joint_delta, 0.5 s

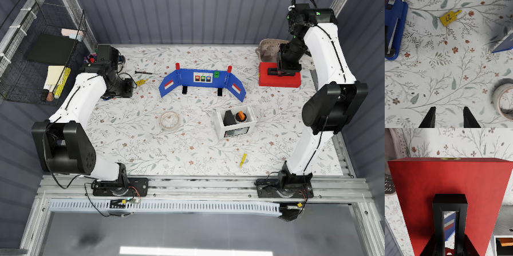R joints 3 108 115 -87 1 96, 383 -290 215, 19 1 -98, -98 6 -18, 24. L joints -1 80 67 -52 1 1, 330 296 153, 42 -2 -91, -3 -100 0, 28. Camera -196 23 840, 47 2 -88, 1 -100 -1

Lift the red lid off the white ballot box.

R468635400638498468476 L500500500500500500499
